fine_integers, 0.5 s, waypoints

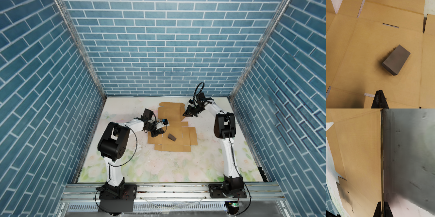R 524 -119 29, 9 69 -72, -2 -72 -69, 2. L 357 55 51, 11 -69 -71, -98 -21 6, 0. Camera -121 66 888, 64 -1 -77, -1 -100 1
52434,-11886,2934,-23758,726,-990,224,35726,5496,5146,19742,-15517,7553,0

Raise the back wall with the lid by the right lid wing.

52284,-11561,2793,-23539,676,-782,0,36288,4419,6593,19045,-15652,8329,0
